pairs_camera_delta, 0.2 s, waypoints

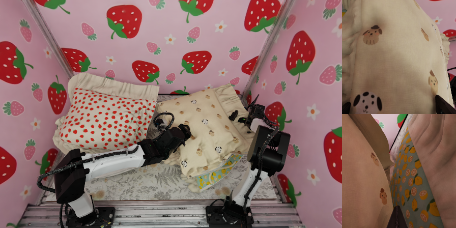R 272 19 924, -78 -22 59, 30 69 65, 0. L 45 92 788, 41 -28 87, 61 -62 -49, 95. Camera 876, 0 -63 -78

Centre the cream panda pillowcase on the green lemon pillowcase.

R: position x=-2 y=+20 z=+14 rotation rx=-4.3 ry=-1.2 rz=+1.4 | L: position x=+6 y=-2 z=+14 rotation rx=+0.1 ry=+1.4 rz=-1.4 grip=-1
